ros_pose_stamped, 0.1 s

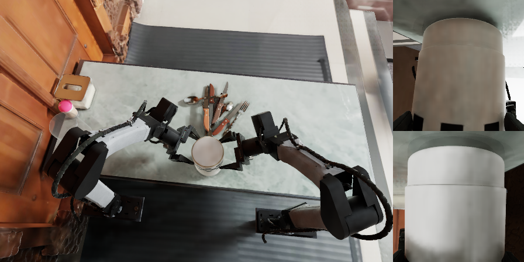R 202 -59 104, -17 85 -50, -98 -19 2, 89. L 207 31 99, -26 -82 -51, 96 -28 -2, 86. Camera -33 17 897, 37 2 -93, 9 -100 1
right_pose: {position: {x: 0.2018, y: -0.0589, z: 0.1036}, orientation: {x: -0.665, y: 0.554, z: 0.391, w: 0.314}}
right_gripper: {position: 0.0894}
left_pose: {position: {x: 0.2067, y: 0.0313, z: 0.0990}, orientation: {x: 0.692, y: 0.525, z: -0.403, w: 0.288}}
left_gripper: {position: 0.0860}

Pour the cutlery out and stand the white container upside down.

right_pose: {position: {x: 0.2001, y: -0.0562, z: 0.0994}, orientation: {x: -0.671, y: 0.544, z: 0.398, w: 0.311}}
right_gripper: {position: 0.0932}
left_pose: {position: {x: 0.2048, y: 0.0287, z: 0.1023}, orientation: {x: 0.690, y: 0.519, z: -0.412, w: 0.293}}
left_gripper: {position: 0.0932}
